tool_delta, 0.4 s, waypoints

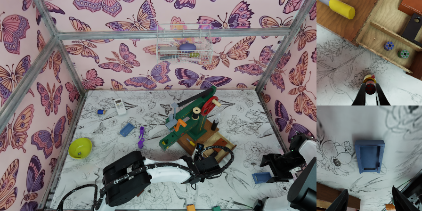R 456 811 281, -26 97 -1, 7 0 -100, 64. L 151 837 317, 19 86 47, 93 -1 -36, 15. Camera 880, -1 77 64, 100 2 0

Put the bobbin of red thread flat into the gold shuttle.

R500500500500500500501 L498500503501499501495
